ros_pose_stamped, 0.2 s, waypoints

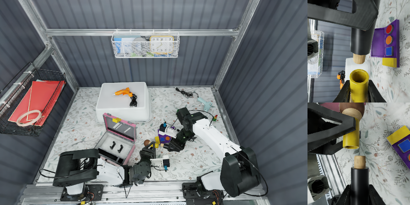R 175 -149 127, -16 50 -85, 84 -38 -38, 24. L 193 -57 117, 91 -38 -15, -20 -9 -98, 23. Camera -133 -60 867, 64 0 -77, -2 -100 -1
right_pose: {position: {x: 0.1750, y: -0.1489, z: 0.1272}, orientation: {x: -0.830, y: -0.488, z: -0.058, w: 0.265}}
right_gripper: {position: 0.0238}
left_pose: {position: {x: 0.1931, y: -0.0573, z: 0.1168}, orientation: {x: -0.471, y: 0.594, z: -0.570, w: 0.318}}
left_gripper: {position: 0.0235}

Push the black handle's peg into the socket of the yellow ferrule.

right_pose: {position: {x: 0.1738, y: -0.1487, z: 0.1259}, orientation: {x: -0.828, y: -0.489, z: -0.057, w: 0.266}}
right_gripper: {position: 0.0000}
left_pose: {position: {x: 0.2025, y: -0.0666, z: 0.1151}, orientation: {x: -0.446, y: 0.611, z: -0.557, w: 0.343}}
left_gripper: {position: 0.0000}
